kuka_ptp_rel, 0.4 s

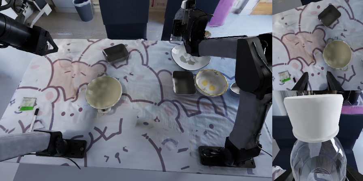R joints 17 124 82 31 10 2, 608 -176 165, 97 11 -21, 11 -99 -1, 61. L joints -4 75 97 -84 5 11, 270 299 310, 46 -12 -88, -27 -96 -2, 34. Camera -32 5 617, 46 5 -89, 5 -100 -3

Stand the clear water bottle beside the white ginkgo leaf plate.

R: PTP_REL {A1 0.23, A2 2.25, A3 -1.57, A4 3.76, A5 0.14, A6 0.24}
R: GRIP(57.7)
L: GRIP(33.8)
